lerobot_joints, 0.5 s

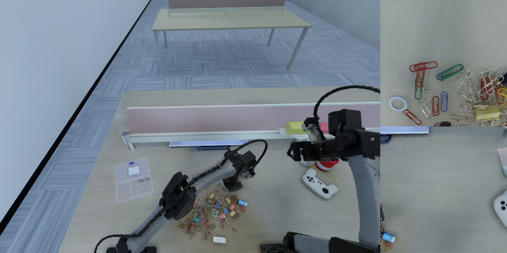R joints -13 76 98 -84 -6 -11, 272 -352 308, 48 0 -88, 0 -100 0, 93. L joints -59 143 133 -76 0 15, 260 -117 51, 3 -6 -100, -96 -29 -2, 0. Camera -70 63 839, 68 0 -73, -2 -100 -2
{"right_j1.pos": -12.7, "right_j2.pos": 76.4, "right_j3.pos": 98.2, "right_j4.pos": -84.0, "right_j5.pos": -6.2, "right_j6.pos": -11.2, "right_grip.pos": 100, "left_j1.pos": -58.6, "left_j2.pos": 143.1, "left_j3.pos": 133.2, "left_j4.pos": -76.2, "left_j5.pos": 0.2, "left_j6.pos": 14.7, "left_grip.pos": 0}

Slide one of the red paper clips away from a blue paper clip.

{"right_j1.pos": -12.7, "right_j2.pos": 76.4, "right_j3.pos": 98.2, "right_j4.pos": -84.0, "right_j5.pos": -6.2, "right_j6.pos": -11.2, "right_grip.pos": 100, "left_j1.pos": -57.1, "left_j2.pos": 144.1, "left_j3.pos": 131.4, "left_j4.pos": -75.2, "left_j5.pos": -0.1, "left_j6.pos": 16.3, "left_grip.pos": 0}
